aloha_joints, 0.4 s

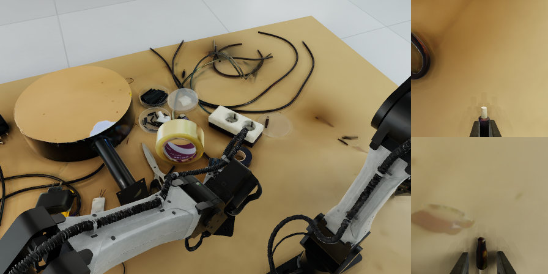R joints -81 99 52 -37 -4 -24, 60 -603 15, 8 -10 -99, -83 -56 -1, 26. L joints -74 132 101 -38 -19 -34, 193 -177 34, 40 -24 -88, -59 -81 -5, 9. Camera -115 3 691, 58 -32 -75, -48 -88 1
[-1.299, 2.308, 1.766, -0.665, -0.330, -0.598, 0.09, -1.406, 1.724, 0.909, -0.646, -0.062, -0.423, 0.28]

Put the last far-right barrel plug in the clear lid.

[-1.309, 2.309, 1.743, -0.588, -0.344, -0.622, 0.06, -1.406, 1.724, 0.908, -0.646, -0.062, -0.423, 0.28]
